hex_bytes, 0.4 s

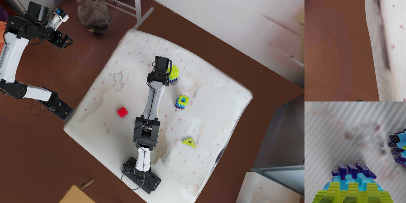R 30 1102 477, 0 92 39, 100 0 0, 49. L -420 919 616, 29 88 39, 80 0 -60, 94. Camera 1234, 0 95 31, 100 0 0

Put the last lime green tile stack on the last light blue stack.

7EF7F58138008008009AB800800800800800800000
